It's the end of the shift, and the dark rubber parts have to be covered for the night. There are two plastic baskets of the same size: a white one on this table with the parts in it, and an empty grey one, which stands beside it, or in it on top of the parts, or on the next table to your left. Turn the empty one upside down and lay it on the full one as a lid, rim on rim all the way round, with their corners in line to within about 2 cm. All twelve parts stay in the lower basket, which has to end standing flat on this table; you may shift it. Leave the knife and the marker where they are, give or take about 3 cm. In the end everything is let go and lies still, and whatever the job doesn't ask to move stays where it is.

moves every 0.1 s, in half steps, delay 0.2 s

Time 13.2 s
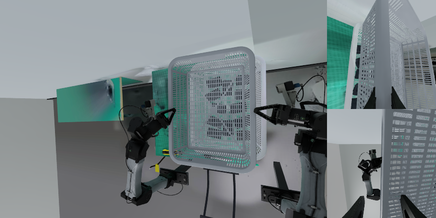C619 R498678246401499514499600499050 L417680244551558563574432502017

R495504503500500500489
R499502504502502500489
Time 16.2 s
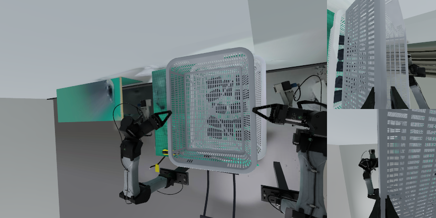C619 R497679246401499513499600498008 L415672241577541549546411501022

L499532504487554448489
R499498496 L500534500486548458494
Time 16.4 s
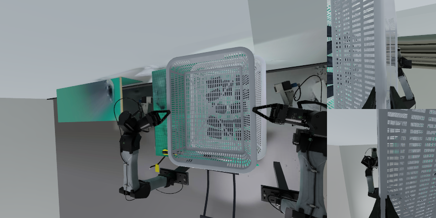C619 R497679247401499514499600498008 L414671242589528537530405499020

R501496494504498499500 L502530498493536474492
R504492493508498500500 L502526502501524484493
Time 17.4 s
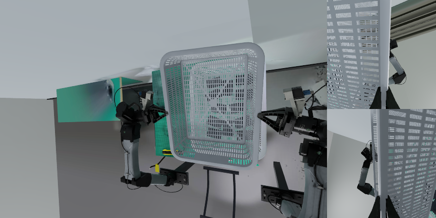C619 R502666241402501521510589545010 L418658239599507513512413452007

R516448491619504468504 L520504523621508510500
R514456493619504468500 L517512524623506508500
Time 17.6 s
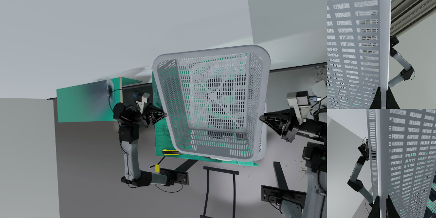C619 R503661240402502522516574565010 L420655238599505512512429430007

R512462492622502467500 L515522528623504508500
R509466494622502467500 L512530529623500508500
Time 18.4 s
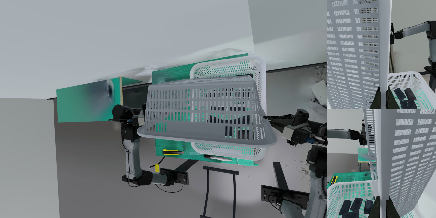C619 R505660237403504526523470593010 L421658238600497504505535406007

R504588511613502469500 L506628528610486503500
R505604515609502470500 L508644530608486503500
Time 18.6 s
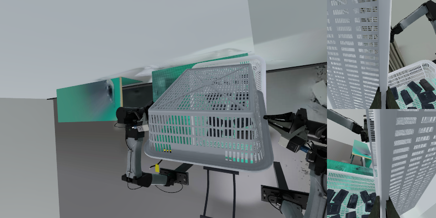C619 R505666237404504526520444580009 L421664239600496502504561421007

R503626525606502472500 L507662532604484502500
R503644535606500472500 L507674534604484502500
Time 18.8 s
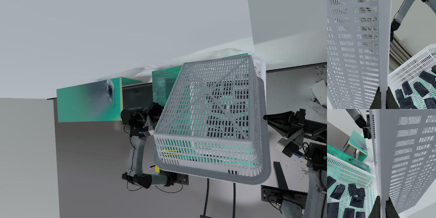C619 R505673236404503527515423562009 L421673239600496500504581441007

R502658537585502477507 L506686538585484502508
R502668537565502483500 L506696540565486502500
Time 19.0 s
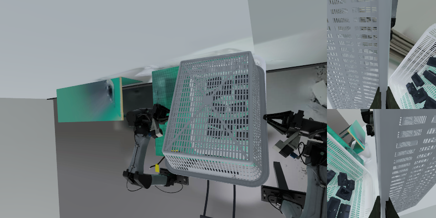C619 R505682237404502527508406534008 L421681239600495500504595469007

R502650531543502489500 L506682538545486501500
R501628523526504493500 L507664534528486502500
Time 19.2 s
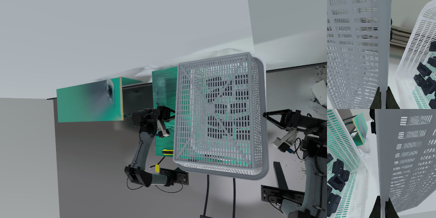C619 R505695239404501527503401514008 L421692240600495499505599489007

R501594515513504497500 L506632530514486501500
R501572513507504497500 L507610526508486500500
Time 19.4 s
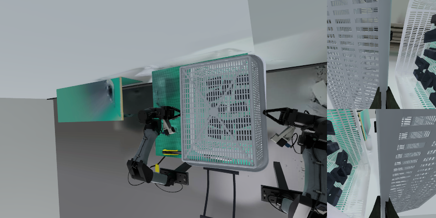C619 R505705241404501527500400505008 L421702241600496498504600498007

R502548511 L505590526502486500500
R500538510494502501500 L505576526494486501500
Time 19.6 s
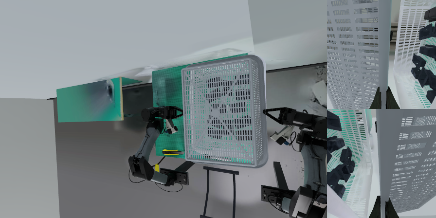C619 R505710241404501527499400499008 L421706241600496498504600504007

R500530508491502502500 L505568524492486500500
R500528508491502502500 L505564524494486501500
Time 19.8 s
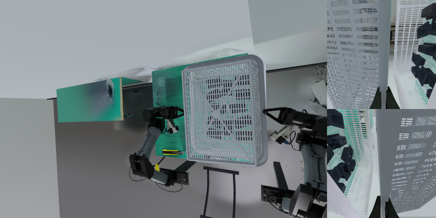C619 R505711241404501527499400498008 L421708241600496498504600506007

R500528508489502502500 L505562524492486500500
R500528508487502501500 L505562524492486500500
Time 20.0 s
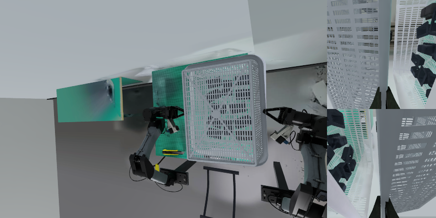C619 R505711241404501527498400497008 L421708241600496498504600506007

R500522508491502502500 L505558524492486500500
R501510506 L506542522496486499500
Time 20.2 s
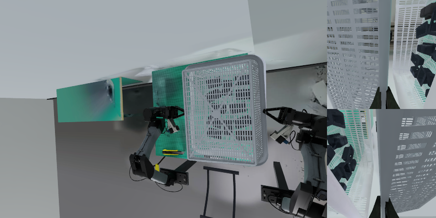C619 R505713242404501527499400500008 L421711241600496498504600503007

L504520517500488500500
L503508513496490499500
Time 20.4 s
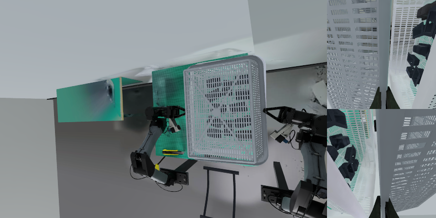C619 R505715243404501528499400500008 L421715242600496500504600503007

L504500511498494500500
R499500496 L502498509
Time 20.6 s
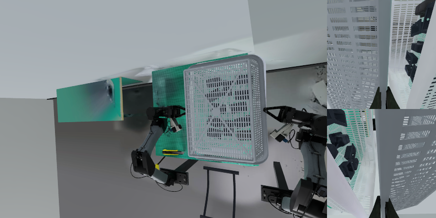C619 R505715243404501529499400501008 L421716243600496502504600503007

R497500495 L503498507
R497500495 L501496504
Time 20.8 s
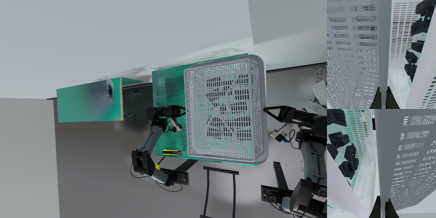C619 R506715243404501529500400502008 L421716243600496503504600502007

R497500495 L502496502
R497500495
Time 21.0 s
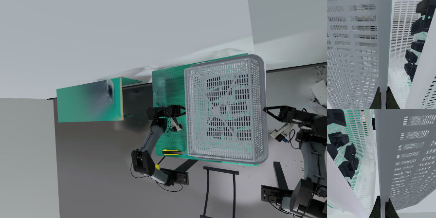C619 R506714243405501530500400502008 L421716243600496504504600502007

R497500495
R497500495
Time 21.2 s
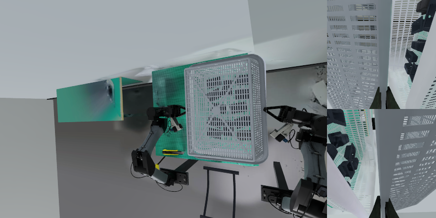C619 R506714243405501530500400502008 L421716244600496504504600502007

R497508497500500500500 L501504506
R498516502500502500500 L501512515502504500500
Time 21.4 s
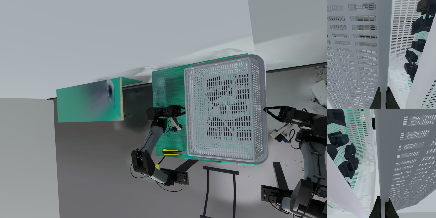C619 R506714243405501530500400502008 L421716244600496504504600502007

R497520505500504500500 L502516521
R498520508500504498500 L501514523502506500500
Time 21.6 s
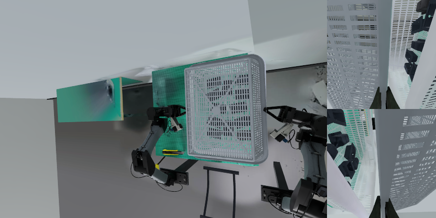C619 R506715243405501531500400502008 L421718244600496504504600501007

R496518507502504498500 L500508518502508500500
R496514507506504499500 L499504514506508499500
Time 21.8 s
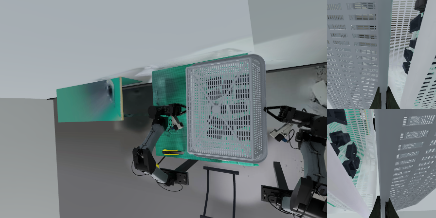C619 R506717244405501532500400504008 L422720246600496504504600500007

R497512505506504499500 L499498506506508499500
R495514503 L498500500502508500500
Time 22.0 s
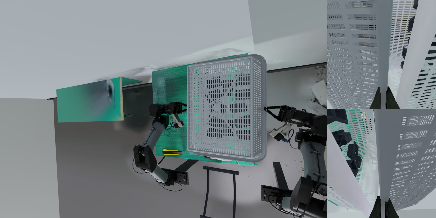C619 R506718244406501533500400502008 L422721248600496504504600501007

R495510503500500500504 L498494498500508500514
R495506503 L498488498502508500508
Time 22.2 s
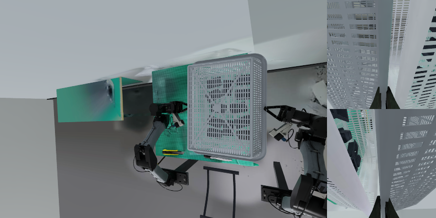C619 R506719244406501534500400502008 L422723249600496503504600501007

R495504503 L497488495502508500500
R497502503 L495490495502506500500
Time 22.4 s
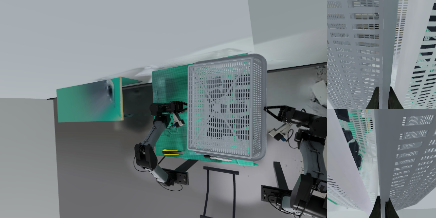C619 R506719244406501534500400502008 L422722249600496503504600502018

R497502503 L495488495504506501500
R497502503 L495488495504506501500
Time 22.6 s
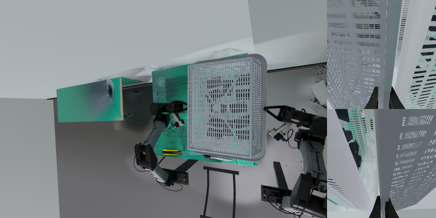C619 R506719244406501534500400502008 L422722249600496503504600500016

R497502503 L497490495506504499500
R497500503 L495490495506504499500
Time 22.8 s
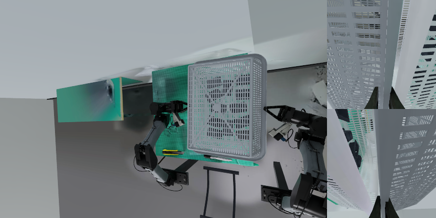C619 R506720244406501534500400503008 L422722249600496502504600499016

L497490495
R500496502 L497494495
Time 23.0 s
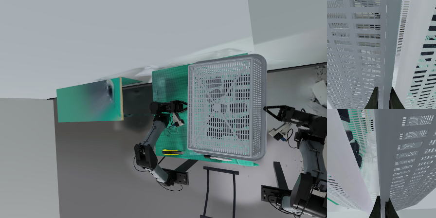C619 R506720244406501533500400503008 L422722249600496502504600502016

R502496502 L497496497
R501496504 L496496499
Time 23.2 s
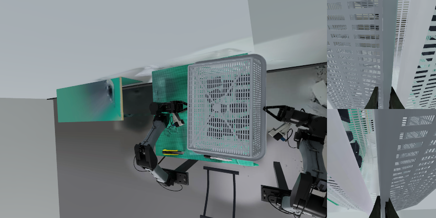C619 R505720244406501533500400503008 L422722249600496501504600502016

R501496504
R501496504
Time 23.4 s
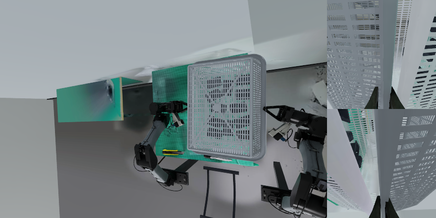C619 R505720244406501533500400503008 L422721248600496500504600502016

R502498502
R502498502
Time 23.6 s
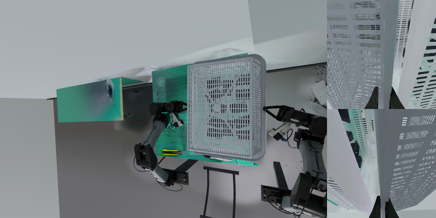C619 R505720244406501533500400502008 L422721248600496500504600502016

hold
L498504502
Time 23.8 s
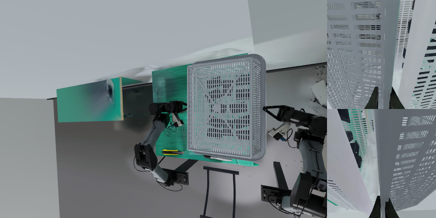C619 R505720244406501533500400502008 L422721248600496500504600502016

L500504502
L500504502
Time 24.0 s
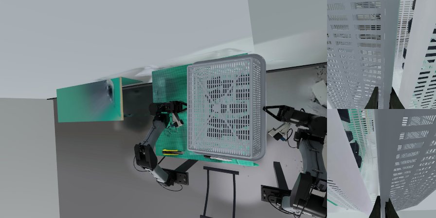C619 R505720244406501533500400502008 L422721248600496500504600502016

L487504501500496500500
L477502501500494500500
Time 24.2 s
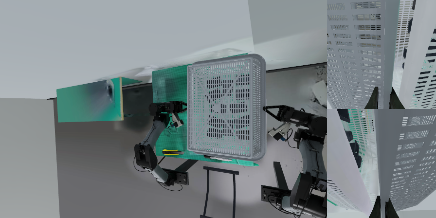C619 R505720244406501533500400502008 L422720248600496500504600502016

L455502501500488500500
L430502501498482500500
R506500501 L416500500498478500505
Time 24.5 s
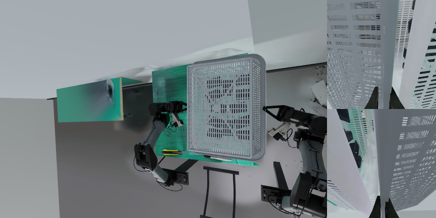C619 R504720244406501533500400502008 L421720248600496500504600503016

R510500502 L416494498498476500505
R508498502 L446494484498480500516
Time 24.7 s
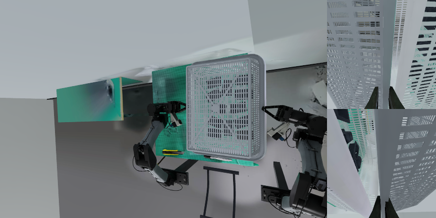C619 R504720244405501532500400501008 L414722249600496505504600503018

R506498501 L475502474498482500513
R506498501 L494518478498488500524
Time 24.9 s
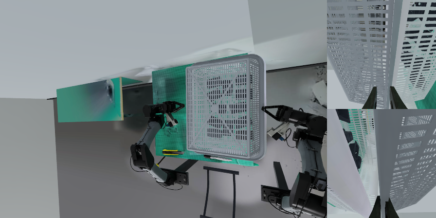C619 R504720244405501532499400501008 L408722250599496511504600503027

R506498501 L503530488498490500518
R504498501 L513538497500496500527
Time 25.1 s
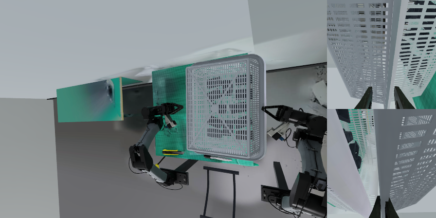C619 R504720244405501532499400501008 L408723247599496512504600503042

L524550501496500499519
L536556506492502500526
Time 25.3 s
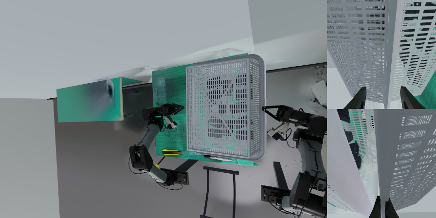C619 R504720244405501532499400501008 L408723247599495513504600506060

L553550509490508500517
L564528508498510500513
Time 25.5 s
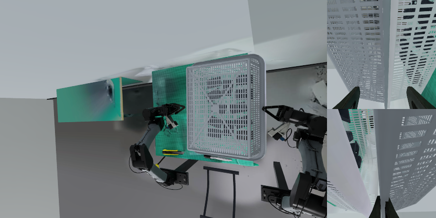C619 R504720244405501532499400501008 L409727248599496512504600504078

L567522504500510500505
L551528501494508501500
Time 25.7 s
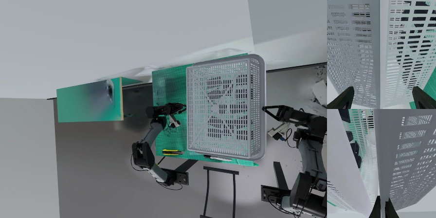C619 R504720244405501532499400501008 L414728248600496508504600505088

L536530502492504500500
L518526502496500501494
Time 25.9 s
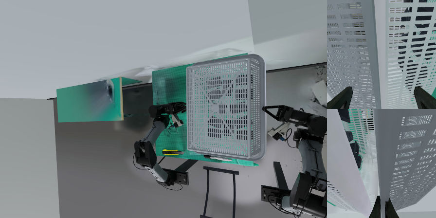C619 R504720244405501532500400501008 L419728248600496504504600505091

L510528502496498501494
L506526501496496499489
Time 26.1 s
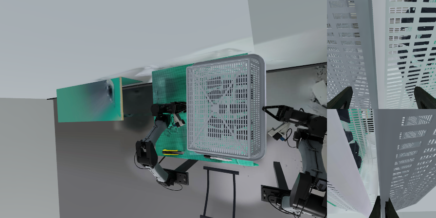C619 R504720244405501532500400501008 L420729248600496503504600505088

L506524501498496500489
L506528499490496500489
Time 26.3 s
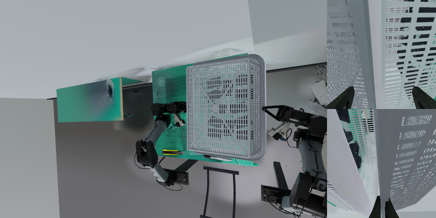C619 R504720244405501532500400501008 L420729248600496503504600507081

L506526499488496499489
L506524499488496499489
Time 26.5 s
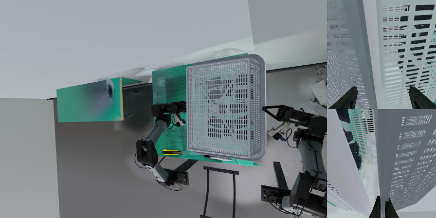C619 R504720244405501532500400501008 L420729249600496503504600507072

L506526499488498499489
L506526499488498499489
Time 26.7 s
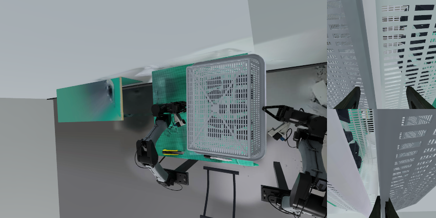C619 R504720244405501532500400501008 L420729249600496503504600507064

L506522499492498500489
L505512497494498501489
